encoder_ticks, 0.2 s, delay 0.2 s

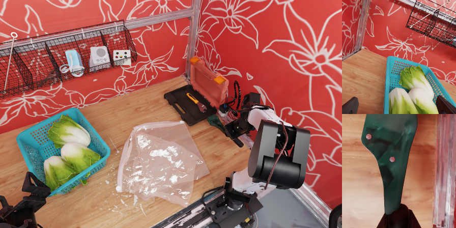R joints -43 76 44 -41 -12 -43, 217 -460 73, 37 -4 -93, 1 -100 5, 22. L joints -15 37 10 25 -24 -21, 284 293 214, 99 15 -3, 15 -92 36, 94. Camera -88 2 742, 59 -32 -75, -47 -88 1
1557,2916,2552,1585,1912,1558,22,1872,2472,2163,2336,1779,1809,94

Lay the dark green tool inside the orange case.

1680,3004,2670,1608,1937,1690,0,1872,2472,2163,2336,1779,1809,94
